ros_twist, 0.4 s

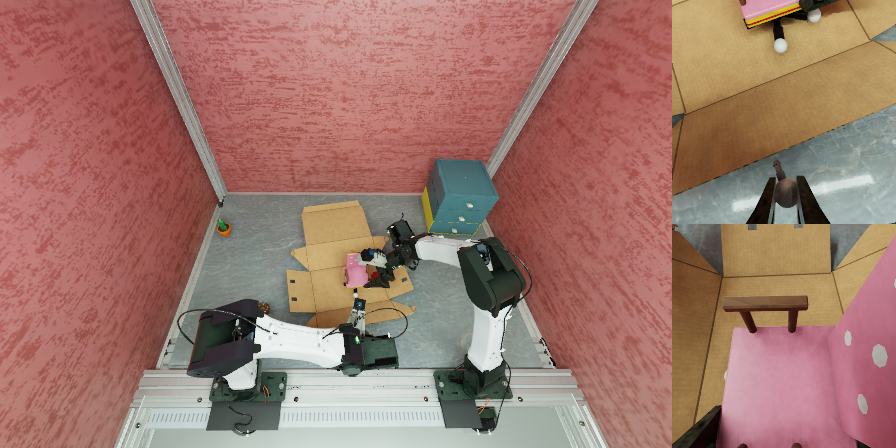R 320 -30 52, -11 76 -64, 99 15 0, 78. L 118 23 76, 56 -9 -82, -20 -98 -3, 17. Camera -130 85 869, 64 -2 -77, -1 -100 2

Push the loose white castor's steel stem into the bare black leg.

right_twist: {linear: {x: 0.000, y: 0.000, z: 0.000}, angular: {x: 0.00, y: 0.00, z: 0.00}}
right_gripper: {position: 0.072}
left_twist: {linear: {x: 0.054, y: 0.053, z: 0.014}, angular: {x: 0.01, y: -0.01, z: -0.57}}
left_gripper: {position: 0.003}
